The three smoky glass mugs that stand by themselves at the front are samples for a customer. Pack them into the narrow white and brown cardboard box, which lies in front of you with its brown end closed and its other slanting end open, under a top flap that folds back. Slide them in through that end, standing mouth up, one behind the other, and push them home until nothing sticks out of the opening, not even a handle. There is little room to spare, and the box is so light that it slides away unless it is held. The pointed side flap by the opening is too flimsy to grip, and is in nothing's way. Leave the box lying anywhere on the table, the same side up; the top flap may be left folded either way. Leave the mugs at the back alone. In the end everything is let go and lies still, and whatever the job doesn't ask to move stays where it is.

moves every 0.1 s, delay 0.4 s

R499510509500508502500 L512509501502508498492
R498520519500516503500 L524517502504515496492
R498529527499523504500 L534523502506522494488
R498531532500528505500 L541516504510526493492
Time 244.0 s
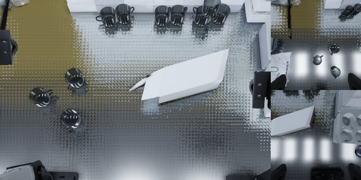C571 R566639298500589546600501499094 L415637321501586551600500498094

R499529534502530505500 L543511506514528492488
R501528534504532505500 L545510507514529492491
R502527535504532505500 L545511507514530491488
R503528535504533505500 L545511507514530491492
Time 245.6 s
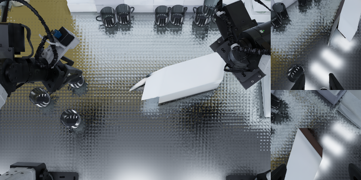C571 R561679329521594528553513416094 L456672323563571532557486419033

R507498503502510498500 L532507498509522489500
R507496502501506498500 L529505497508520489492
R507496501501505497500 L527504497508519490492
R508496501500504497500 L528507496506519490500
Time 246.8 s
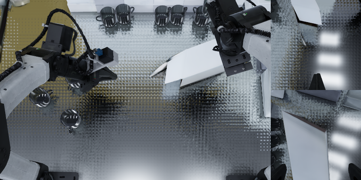C571 R562685339526593526526519405094 L479690324582558501507493400000

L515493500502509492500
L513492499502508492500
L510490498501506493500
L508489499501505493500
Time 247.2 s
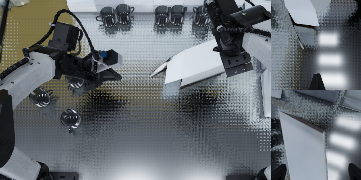C571 R562685338526593525526517405094 L482691324583556498500496400000

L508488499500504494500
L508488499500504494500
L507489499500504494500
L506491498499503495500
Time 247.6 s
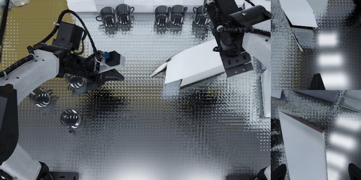C571 R562685338526593524526517405094 L483692324583555495496497400000

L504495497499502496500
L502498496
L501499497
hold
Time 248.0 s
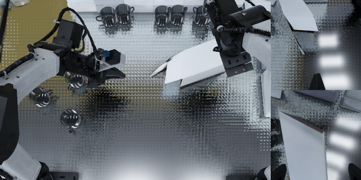C571 R562685338526593524527517405094 L484690325585552495494500400000

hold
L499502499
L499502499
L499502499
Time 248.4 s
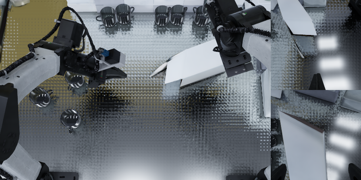C571 R562685338526593524527517405094 L485689325586550493493499400000

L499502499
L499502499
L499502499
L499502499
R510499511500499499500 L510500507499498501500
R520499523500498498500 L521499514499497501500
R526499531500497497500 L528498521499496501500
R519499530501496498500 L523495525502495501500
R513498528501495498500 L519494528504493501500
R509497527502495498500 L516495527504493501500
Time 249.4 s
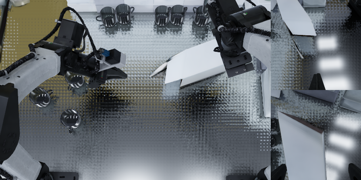C571 R565686339527594523527516405094 L487690324586550491492496400000

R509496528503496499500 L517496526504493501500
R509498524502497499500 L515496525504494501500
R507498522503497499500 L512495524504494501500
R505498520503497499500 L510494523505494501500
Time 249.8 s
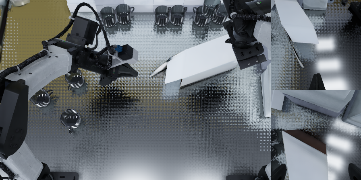C571 R572686345528593522529513405094 L494689327587549491493494400000

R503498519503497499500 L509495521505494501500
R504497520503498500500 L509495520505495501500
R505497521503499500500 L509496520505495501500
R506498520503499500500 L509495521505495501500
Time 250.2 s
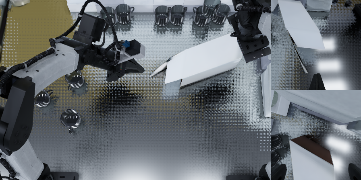C571 R576686349529593522531512406094 L498689330587549493495493400000

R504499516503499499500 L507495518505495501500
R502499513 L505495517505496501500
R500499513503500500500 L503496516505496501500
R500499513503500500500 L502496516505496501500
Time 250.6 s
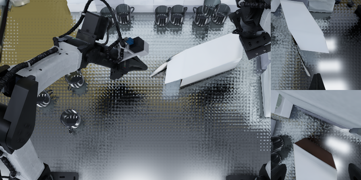C571 R577686351529593522533512406094 L500689331587550494497493400000

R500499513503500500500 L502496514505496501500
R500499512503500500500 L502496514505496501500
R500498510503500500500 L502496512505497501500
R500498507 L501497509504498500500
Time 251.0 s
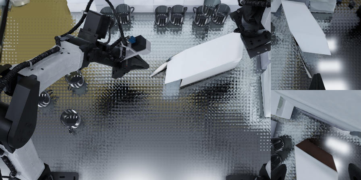C571 R578686352529593522534512407094 L501689332587550494497493400000

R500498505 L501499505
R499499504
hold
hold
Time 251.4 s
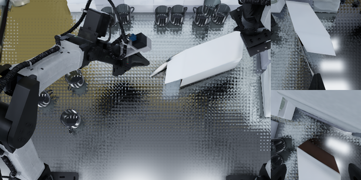C571 R578686354529593523534513407094 L502688335586551499500497400000

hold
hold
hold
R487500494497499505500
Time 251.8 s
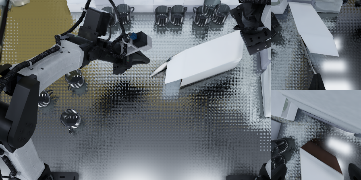C571 R578686355529593524534514407094 L502688336586551500501498400000

R474500489495498511500
R465502485492498516500
R462506479489498518500
R469507478489499515500
R473511478488499515500
R477511479488500515500
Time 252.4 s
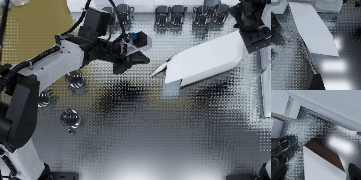C571 R574685355523594525534516407094 L502688336586551500501498400000

R478511480489500514500
R483508482491500511500
R485507483491500510500
R487507483491501509500
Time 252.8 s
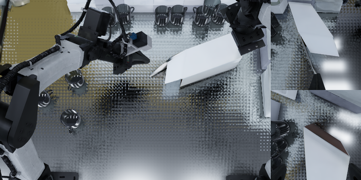C571 R567686353510598520535515408094 L502688336586551500501498400000

R487508482490500509500
R487509482490500509500
R487508482490500509500
R487507483491500509500
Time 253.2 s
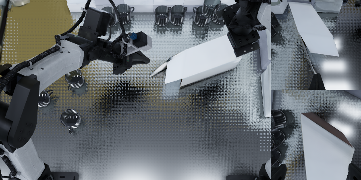C571 R563688352501599517536515408094 L502688336586551500501498400000

R490506483492500507500
R492505484492500505500
R495505485493501504500
R496505485493501503500
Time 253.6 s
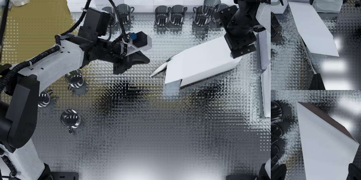C571 R560689351494599513536514408094 L502688336586551500501498400000

R496505485493501503500
R497505485493501503500
R498505486494501502500
R499505489495501501500
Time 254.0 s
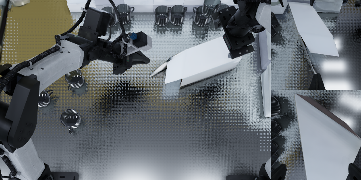C571 R559689350492599513536515408094 L502688336586551500501498400000

R500504492496501500500
R500502496
R500501498
hold
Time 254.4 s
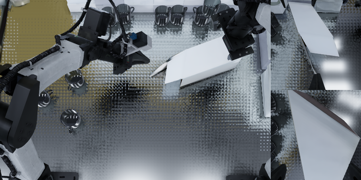C571 R559690348491599509536512407094 L502688336586551500501498400000

hold
hold
R500502499 L505510499
R500504497 L511519499
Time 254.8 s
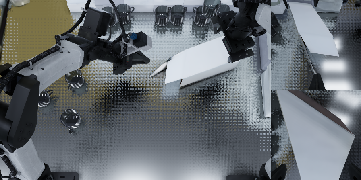C571 R559690347490599507535510407094 L502688336586551500501498400000

R500508497499501500500 L515526500
R499509501498501500500 L515527502500498500500
R498510506499500500500 L513522506502497500500
R498512507499500500500 L510518509503496500500
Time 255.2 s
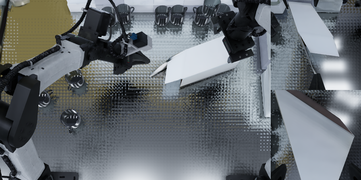C571 R559691346491599505534508406094 L503690335586551499500498400000

R498507508 L507512510504496500500
R499511507499500500500 L505511510504496500500
R499514506498500499500 L504510509504497501500
R499516505 L504511509503497501500
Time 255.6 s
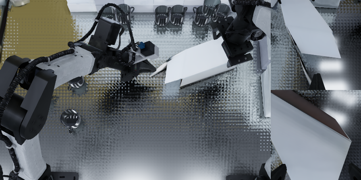C571 R559694345491600502534505406094 L507699333586550495498494400000

R499518502496500499500 L504511507503497501500
R501520500495500499500 L502507508503497501500
R502523498494500498500 L501503507503497501500
R503525495492500497500 L500501507503497501500
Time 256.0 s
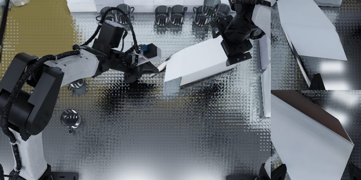C571 R558695346490599503534506406094 L509702334587550496498495400000

R504526492491500497500 L499502507502496502500
R505525489490500496500 L499502507502497502500
R507524485489500496500 L499502506502497502500
R507523482488500495500 L500501505502497501500
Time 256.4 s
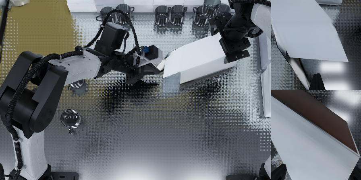C571 R557695349489599505534509406094 L510704334587549496498496400000

R508522481488500495500 L500501504
R508521480488500495500 L500500502
R509521480488500495500
R508521480488500495500
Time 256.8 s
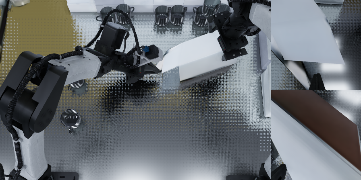C571 R556696351487599507534511406094 L510704335586550499500497400000

R508521480488500495500
R508521480488500495500
R508521480488500495500
R508521480488500495500
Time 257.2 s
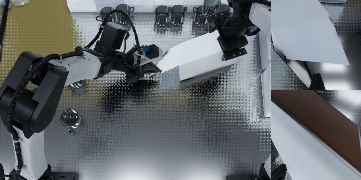C571 R556696351487599507534511406094 L510704336586551500502498400000

R508521480488500495500
R508521480488500495500
R500500500500500500500 L500500500
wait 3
R501498498
R501496497
R502496495
R503496492
R504496489
R505496487
R505500486498500499500
R505503486496500498500
R505508487494499498500
R505511487492499497500
R505512487491499497500
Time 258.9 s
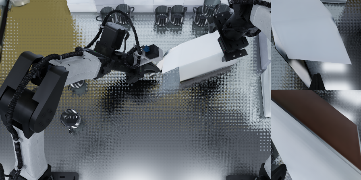C571 R557696350487599509533513407094 L510704336586551500502498400000

R505515486490499496500
R505518485488499495500
R506520483487499494500
R508522481486500494500
R509522481487500494500
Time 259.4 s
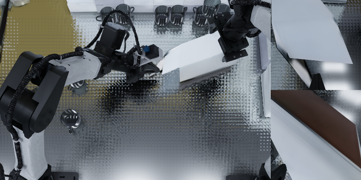C571 R556696351487599509533513407094 L510704336586551500502498400000

R510522481487500494500
R509522481488500494500
R509522481488500494500
R509522481488500494500
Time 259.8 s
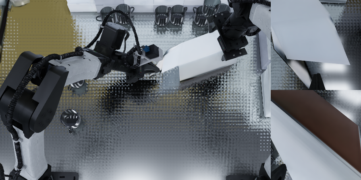C571 R556696351487599507533511406094 L510704336586551500502498400000

R510522481488500494500
R510522481488500494500
R510522481488500494500
R509522481488500494500
R509522480488500494500
R509522481488500494500
R510522481488500494500
R510522481488500494500
R500500500500500500500
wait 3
R501496499
R501490499
R501490499
R500491499
R501492498
R503493496
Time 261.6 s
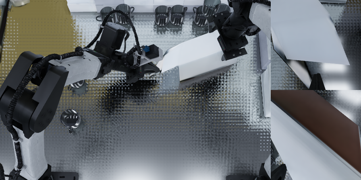C571 R556696351487599507533511406094 L510704336586551500502498400000

R504493494
R504493491
R505493489
R505493488
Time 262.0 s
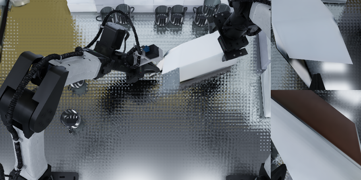C571 R556696350487599506533510406094 L510704336586551500502498400000

R504494490
R504495493
R503495495
R503495496
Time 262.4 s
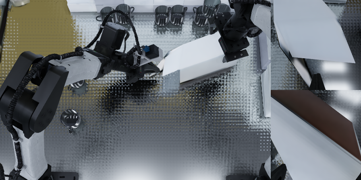C571 R557695349487599506533510406094 L510704336586551500502498400000

R503495496
R503495496
R502495497
R502496499
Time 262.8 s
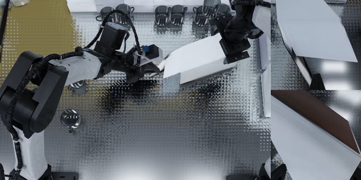C571 R557695348487599506533510406094 L510704336586551500502498400000

R501496500
R501496500
R501496500
R501496501
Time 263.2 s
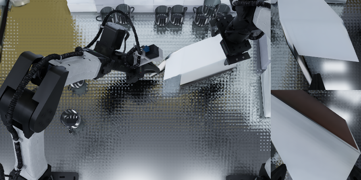C571 R558695347487599506533510406094 L510704336586551500502498400000

R500497501
R500497502
R499497503
R499497503
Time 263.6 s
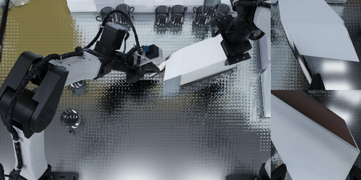C571 R558695346487599505534509406094 L510704336586551500502498400000

R499497503
R499497503
R499497503
R499497503
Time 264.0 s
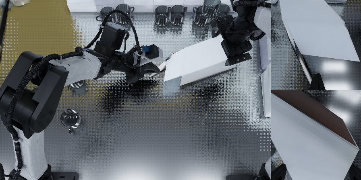C571 R558695346487599505534509406094 L510704336586551500502498400000

R499498505
R498499507
R498499507
R498499507
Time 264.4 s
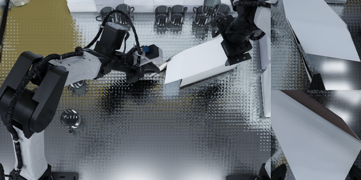C571 R558695346487599505534509406094 L510705336586551500502498400000

R498504506500500499500
R498510505498500499500
R499515503496500498500
R500520501494500497500
R501523499493500496500
R502525498492500496500
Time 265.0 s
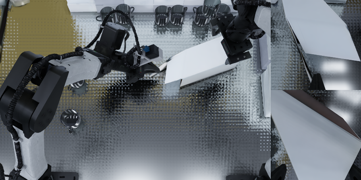C571 R558694347487599507534511406094 L510705336586551500502498400000

R503524496491501496500
R503523496491501495500
R503522495491501495500
R503520495493501496500
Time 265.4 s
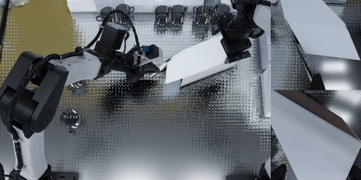C571 R558695348487599505534509406094 L510705336586551500502498400000

R502517496494500496500
R502516496495500497500
R502516497495500497500
R501516497495501497500
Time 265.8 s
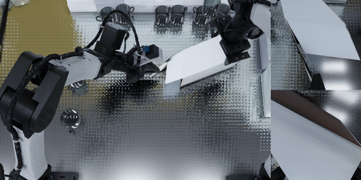C571 R558698347489599501534504406094 L510705336586551500502498400000

R501516497495500497500
R501513497495500497500
R500508498497500498500
hold
hold
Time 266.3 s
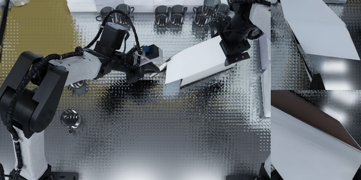C571 R559700347490600499534502406094 L510705336586551500502498400000

hold
hold
hold
hold
